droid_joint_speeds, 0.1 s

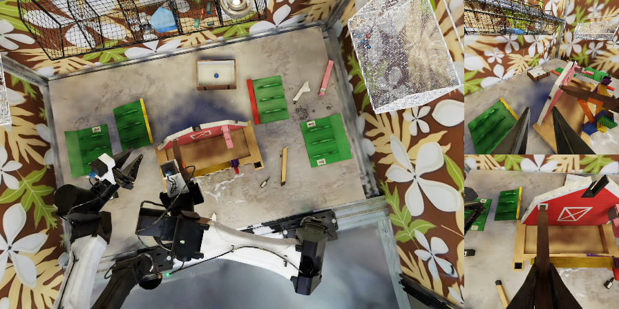R joints 67 112 104 -60 35 57, 264 74 199, 64 4 -77, 6 -100 -1, 18. L joints 4 77 33 28 50 9, 360 194 208, 66 -74 -17, -74 -67 7, 34. Camera 248 -70 867, 8 -2 -100, -21 -98 0

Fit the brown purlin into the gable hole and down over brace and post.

[-0.03, 0.01, 0.00, 0.02, 0.00, -0.02, 1.00, 0.00, 0.00, 0.00, 0.00, 0.00, 0.00, 0.63]
